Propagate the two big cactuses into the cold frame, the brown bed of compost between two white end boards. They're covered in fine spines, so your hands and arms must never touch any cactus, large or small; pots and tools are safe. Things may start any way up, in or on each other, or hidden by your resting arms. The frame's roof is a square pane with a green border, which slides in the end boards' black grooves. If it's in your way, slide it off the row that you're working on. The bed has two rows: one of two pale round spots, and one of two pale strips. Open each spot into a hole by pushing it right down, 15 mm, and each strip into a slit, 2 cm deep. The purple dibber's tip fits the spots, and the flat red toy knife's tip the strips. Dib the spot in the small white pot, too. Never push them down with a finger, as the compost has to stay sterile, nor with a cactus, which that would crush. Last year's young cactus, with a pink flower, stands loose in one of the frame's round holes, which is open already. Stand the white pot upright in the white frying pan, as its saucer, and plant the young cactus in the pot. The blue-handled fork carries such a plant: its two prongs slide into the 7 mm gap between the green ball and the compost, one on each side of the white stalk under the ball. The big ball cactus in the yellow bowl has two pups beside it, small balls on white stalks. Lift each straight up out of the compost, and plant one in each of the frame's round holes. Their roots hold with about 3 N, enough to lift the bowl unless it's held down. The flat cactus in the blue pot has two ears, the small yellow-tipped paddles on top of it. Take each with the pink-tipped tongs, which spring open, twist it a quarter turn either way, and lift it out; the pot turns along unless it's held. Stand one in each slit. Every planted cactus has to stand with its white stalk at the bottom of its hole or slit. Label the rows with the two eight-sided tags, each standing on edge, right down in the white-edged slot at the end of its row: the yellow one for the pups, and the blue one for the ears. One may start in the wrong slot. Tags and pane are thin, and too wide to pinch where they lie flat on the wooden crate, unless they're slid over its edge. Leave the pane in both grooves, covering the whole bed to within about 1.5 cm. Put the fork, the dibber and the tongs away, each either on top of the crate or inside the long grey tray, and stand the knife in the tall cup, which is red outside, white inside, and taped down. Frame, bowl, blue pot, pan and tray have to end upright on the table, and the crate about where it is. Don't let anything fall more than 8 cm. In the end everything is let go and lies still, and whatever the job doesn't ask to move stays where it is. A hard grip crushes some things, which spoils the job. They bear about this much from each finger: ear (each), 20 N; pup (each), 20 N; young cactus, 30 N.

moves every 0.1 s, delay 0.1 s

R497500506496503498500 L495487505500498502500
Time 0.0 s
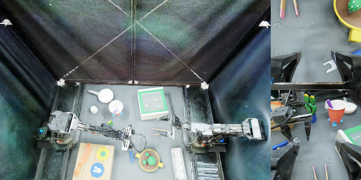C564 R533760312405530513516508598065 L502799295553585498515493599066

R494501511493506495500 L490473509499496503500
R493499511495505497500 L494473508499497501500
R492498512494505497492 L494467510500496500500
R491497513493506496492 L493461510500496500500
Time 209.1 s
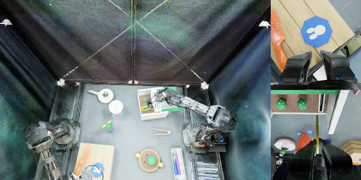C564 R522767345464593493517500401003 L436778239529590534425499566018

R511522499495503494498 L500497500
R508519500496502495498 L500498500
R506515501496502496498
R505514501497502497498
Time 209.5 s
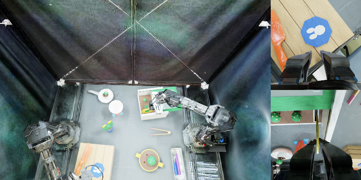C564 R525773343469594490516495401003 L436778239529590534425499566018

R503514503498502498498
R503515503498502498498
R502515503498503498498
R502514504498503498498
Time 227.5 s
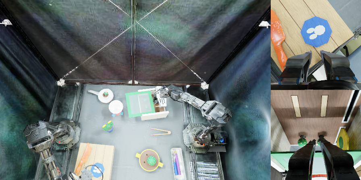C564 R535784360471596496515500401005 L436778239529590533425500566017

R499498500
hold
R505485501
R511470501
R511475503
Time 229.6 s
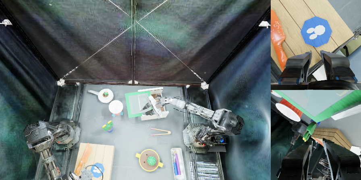C564 R511762333425565489553549431018 L436778239529590533425499566017

R486507479504492507500
R485507476504492507506
R483505474507490509506
R487506478505492506500
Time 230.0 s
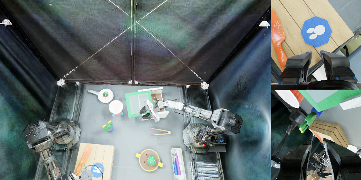C564 R506762327420558485554560441020 L436778239529590533425499566017

R485506476506491507500
R483505473508490509500
R487507478506493506500
R487506476505492507507
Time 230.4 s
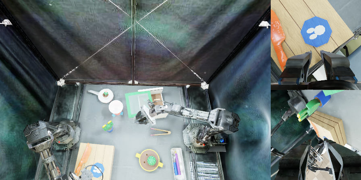C564 R498760316415548480552573456023 L436778239529590533425500566017

R484506473508490509507
R488506478506493507500
R487506474505492507500
R484507472507491509500
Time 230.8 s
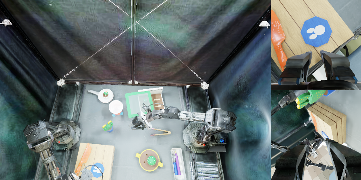C564 R493760308413541475548582469029 L436778239529590533425500566017

R486506474506492508500
R486507472505492509506
R484509470506492510506
R485510470506492510500
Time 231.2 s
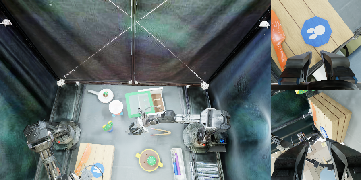C564 R488762298411534469541589481033 L436778239529590533425500566017

R486515468505493510500
R486519469505494512500
R486521469505494512500
R488524475504495512500
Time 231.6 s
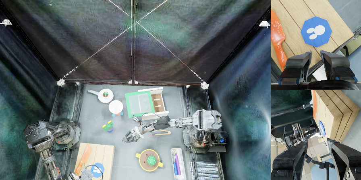C564 R483767286411525463530595493034 L436778239529590533425500566017

R490525482503496512500
R492523488503497511500
R494519491503498509500
R496513494502499507500
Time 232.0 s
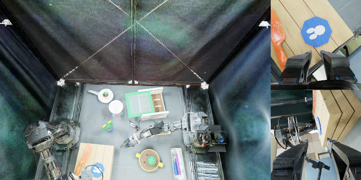C564 R479775279410516459518598499034 L436778239529590533425500566017

R497512495501499506500
R498510496501499506500
R499510497502500505500
R500509497502500505500
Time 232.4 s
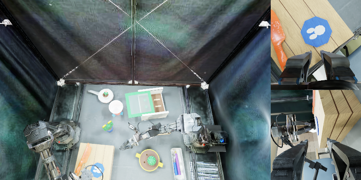C564 R478779277410510458511599500034 L436778239529590533425500566017

R500508497502500505500
R499508497502500504500
R499508498501500504500
R500505499501500503500
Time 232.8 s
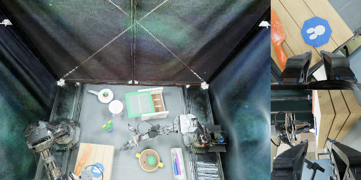C564 R478782276410507458507600501034 L436778239529590533425500566017

R501502500
hold
hold
R501502501
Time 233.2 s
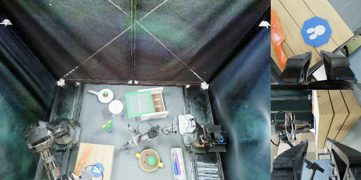C564 R477783275409506458506600501034 L436778239529590533425500566017

hold
hold
R501502500
hold
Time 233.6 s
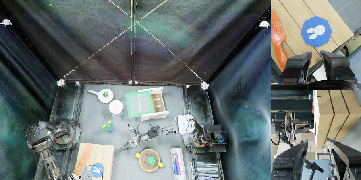C564 R477783275409505458505600502034 L436778239529590533425500566017

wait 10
L500506499
L500510499
L499512500
L499512501
L499512502
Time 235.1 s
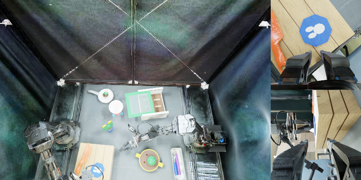C564 R478783275409505458505600502034 L436780238529590533425500566017

L500510501
L500508502
L500507502
L500508502
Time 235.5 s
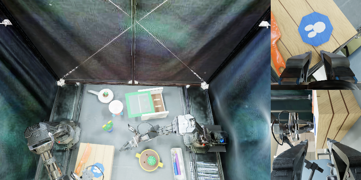C564 R478783275409505458505600502034 L436783238529590533425500566017

L500506502
L499504502
L499503502
L500502502
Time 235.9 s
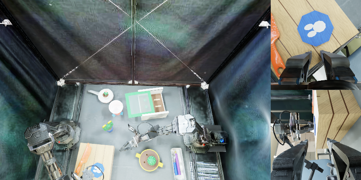C564 R478783275409505458505600502034 L436784238529590533425500566017

L499502502
L499502502
L500503503
L500502501
L499502502
L499502502
L499502501
L500502501
L501501504
L503500506
L507500510
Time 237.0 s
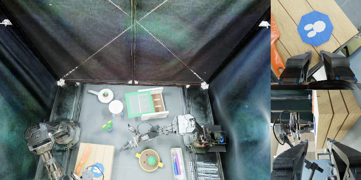C564 R478783275409505458505600502034 L436784238530590533425500567017

L511500514
L514500517
L516500519
L516500519
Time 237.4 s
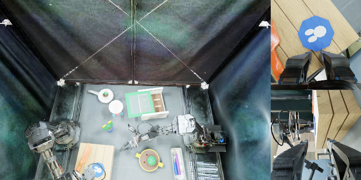C564 R478783275409505458505600502034 L439784241529590533426500567017

L516500518
L516500518
L516500518
L515500518
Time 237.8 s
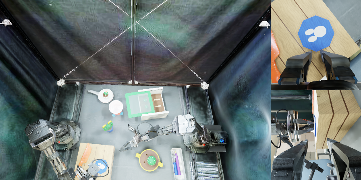C564 R478783275409505458505600502034 L443784246529590533426500567017

L515500518
L515500518
L516499518
L515500518
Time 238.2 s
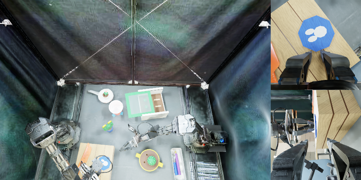C564 R478783275409505458505600502034 L448784251529590533426500567017

L515500518
L511500513
L509500512
L509501511
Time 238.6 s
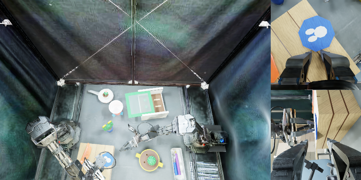C564 R478783275409505458505600502034 L451784256529590533425500566017

L509500512
L507500511
L507500509
L507500509
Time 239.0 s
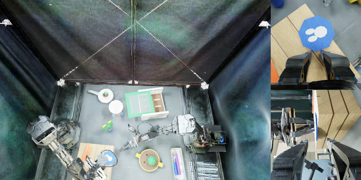C564 R478783275409505458505600502034 L453784258529590533425500566017

L506500509
L506499509
L506499508
L506499506
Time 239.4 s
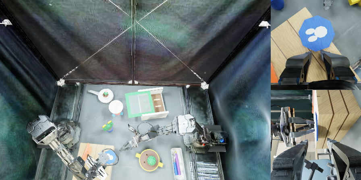C564 R478783275409505458505600502034 L455784260529590533425500566017

L504499504
L502499503
L501499502
L502499502
L501499502
L502499502
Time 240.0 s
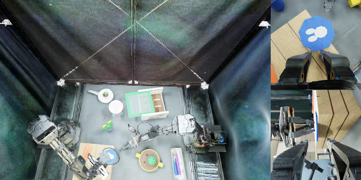C564 R478783275409505458505600502034 L456784261529590533425500566017

L502499502
hold
hold
hold
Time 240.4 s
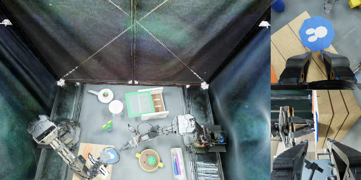C564 R478783275409506458505600502034 L456784261529590533425499566017

hold
R498499498
R495499496
R492499494
R491500493
R490500491
R489500491
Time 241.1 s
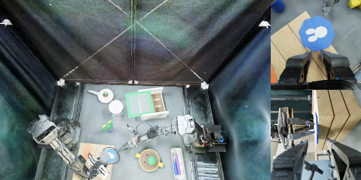C564 R475784275409506458505600503034 L456784261529590533425500566017

R489500492
R490500492
R491499493
R492500493
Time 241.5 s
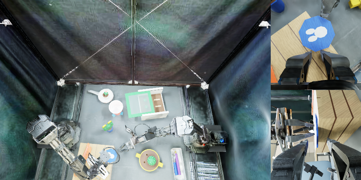C564 R472784273409506458505600503034 L456784261529590533425500566017

R492499493
R491499493
R494499494
R497499495
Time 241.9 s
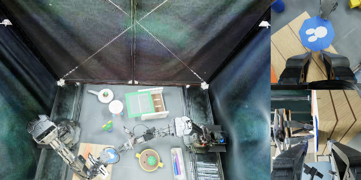C564 R470784272409506458505600503034 L456784261529590533425500566017

R498498496
R498499497
R498498496
R499499497
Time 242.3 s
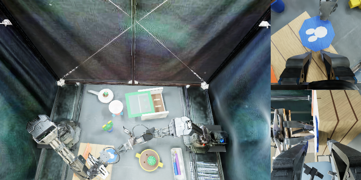C564 R469784271409506458505600503034 L456784261529590533425500566017

hold
hold
hold
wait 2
R500500500500500500465
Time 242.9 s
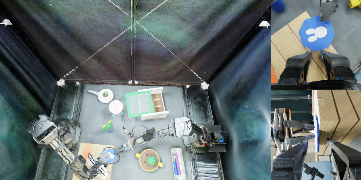C564 R469784271409506458505600502034 L456784261529590533425500566017

R500500500500500501465
R500500500500500500479
hold
hold
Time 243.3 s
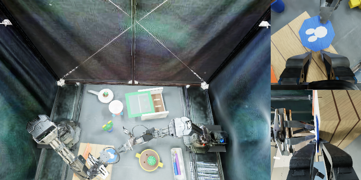C564 R469784271409505458505600502003 L456784261529590533425500566017

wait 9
R503486501
R506473503
R513466511503496500498
R517464519506494500498
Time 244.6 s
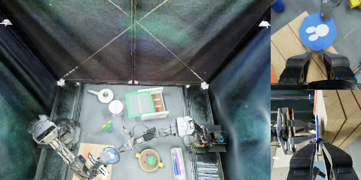C564 R470780271410507457506600503003 L456784261529590533425500566017

R515471525507495501498
R518479530509494500498
R524484530511492498498
R524488531511492498498
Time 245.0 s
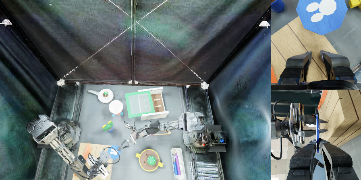C564 R476771277415512450507599513003 L456784261529590533425500566017

R525488532512492498498 L498499498
R526488532513491497498 L495498495
R526487529512492497498 L495497494
R526487530513492498498 L495489494
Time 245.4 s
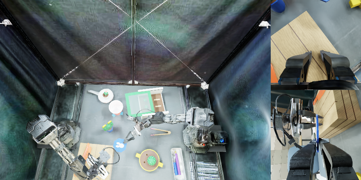C564 R484768286420522444508596526003 L456784261529590534425499566017

R527486531513492498498 L497481494
R525487530513492498498 L499477493
R524487532513493497498 L490478493495497500505
R526488532513493496498 L482480494492494502505
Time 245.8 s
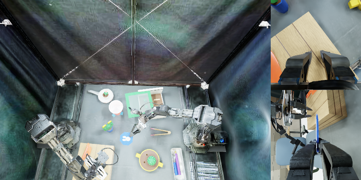C564 R494764297429537440509589544003 L454779260528590534424498565018

R525488531512493497498 L479482494490493503500
R525489532512493497498 L474488494489491504509
R526489532513493496498 L469493495489490505508
R525490531512494495498 L467498496490491506500
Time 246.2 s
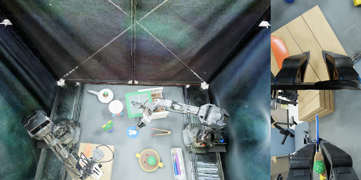C564 R504761306437550440508581559003 L446774259522594526419503558027

R526490531512494495498 L466498496490491506508
R527488531513494494498 L465499496490490507508
R525488530512495495498 L467499496490490507505
R526488530512495494498 L466500496490490507505
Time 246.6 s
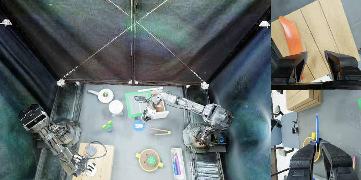C564 R513759316446563444508569572003 L435772258513598515412504548036

R527487531513495494498 L464502496490490508505
R525488529512496494498 L466502495491491507500
R525487530512496494498 L472503495492493507500
R527488531512496493498 L475505496493494506500
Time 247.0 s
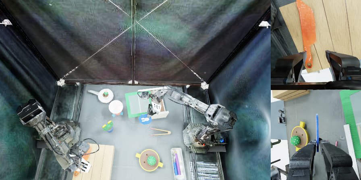C564 R523755325455575452507556582003 L424772257504600504407503537041

R525489529511496494498 L479506497495494505500
R525491530512496494498 L486505498497496504500
R526492531513495493498 L493504498499498503500
R524493528512495494498 L497503498
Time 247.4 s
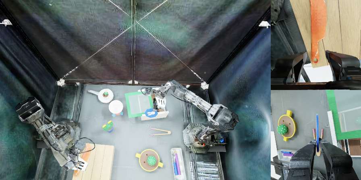C564 R532752335465586462505543590003 L419772256500600498405501532041

R525497529512495493498 L498503499
R528501531513495492498 L498503499
R524501527511496493498 L498503499
R524508524510496492498 L499503500
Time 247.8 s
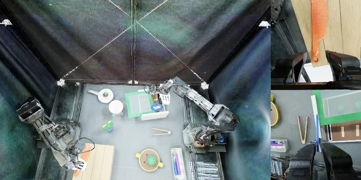C564 R541752344477594474501527596003 L418772256500600498405501531041

R527515523510494490498 L499502500
R524516518508495490498 L499502500
R521525511506495490498
R518534504506494489498
